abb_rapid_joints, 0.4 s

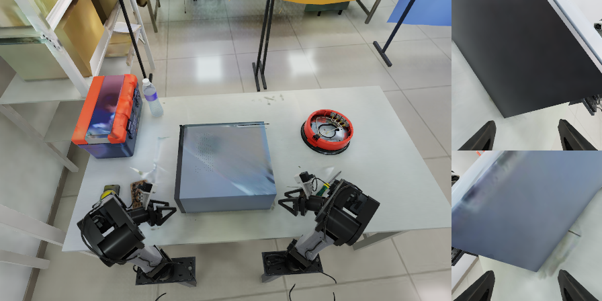R joints -44 96 43 -71 -59 -91, 214 -229 92, 40 82 -41, 60 -57 -56, 68. L joints 40 93 41 -69 61 82, 206 215 95, 37 -83 -42, -56 -56 61, 67. Camera -106 10 956, 54 -2 -84, -6 -100 -1
T_ROB_R: MoveAbsJ [-44.4,95.9,43.1,-70.9,-59.1,-90.8], vmax, fine, tool0;
T_ROB_R: g_MoveTo 67.7;
T_ROB_L: MoveAbsJ [39.5,92.5,40.9,-68.7,61.4,82.4], vmax, fine, tool0;
T_ROB_L: g_MoveTo 67.1;

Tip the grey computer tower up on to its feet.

T_ROB_R: MoveAbsJ [-40.6,100.6,41.3,-65.8,-58.3,-87.9], vmax, fine, tool0;
T_ROB_R: g_MoveTo 66.6;
T_ROB_L: MoveAbsJ [36.6,97.5,39.7,-63.9,61.5,83.6], vmax, fine, tool0;
T_ROB_L: g_MoveTo 66.0;
